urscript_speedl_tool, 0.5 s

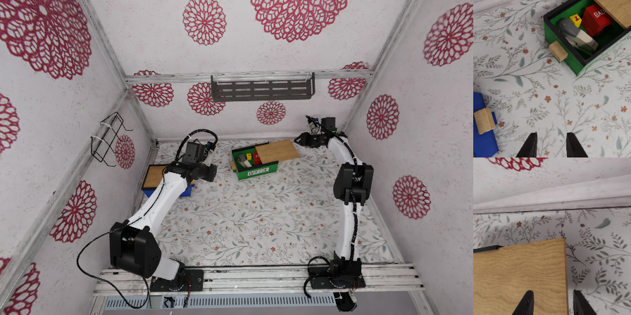R 308 761 731, -52 64 56, 84 50 21, 35. L -127 683 493, 27 78 57, 92 -2 -40, 28. Camera 888, -2 77 64, 100 3 0

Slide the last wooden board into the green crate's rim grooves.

speedl(in_tool([-0.052, 0.033, 0.050, 0.00, -0.01, 0.01]), a=5) # right
rq_move(159) # right
speedl(in_tool([-0.001, 0.000, 0.000, 0.00, 0.00, 0.00]), a=5) # left
rq_move(179) # left
